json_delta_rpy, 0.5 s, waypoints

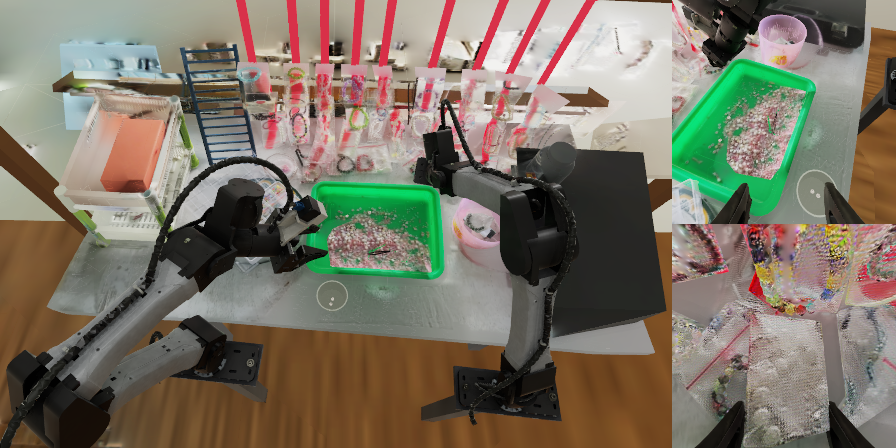R 530 -159 30, 65 -6 -76, -8 -100 1, 56. L 200 105 209, 33 -78 -53, -92 -40 2, 51. Camera -125 49 871, 48 3 -87, 10 -99 2

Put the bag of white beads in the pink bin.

{"right": {"position": {"x": 2.1, "y": 1.8, "z": 2.5}, "rotation": {"roll": 0.2, "pitch": -0.1, "yaw": 0.4}, "grip": 0.38}, "left": {"grip": 0.56}}
